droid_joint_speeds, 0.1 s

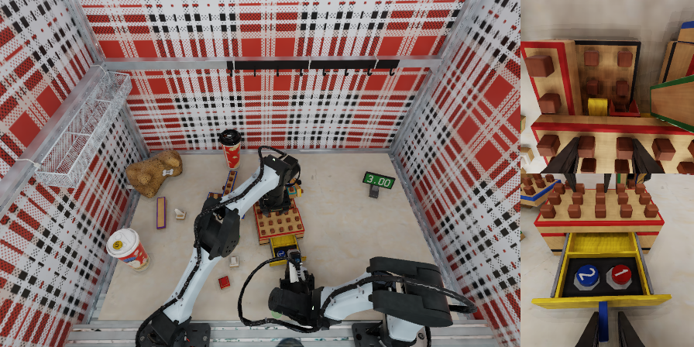R joints 78 101 32 9 56 54, 195 -41 41, 87 11 -48, 13 -99 2, 18. L joints -38 142 134 -82 0 -48, 377 11 77, -1 0 -100, 17 -99 -1, 45. Camera -122 57 899, 64 0 -77, -1 -100 -1

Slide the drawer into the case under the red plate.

[-0.11, 0.03, 0.03, 0.15, -0.08, -0.17, 0.75, 0.00, 0.00, 0.00, 0.00, 0.00, 0.00, 0.66]
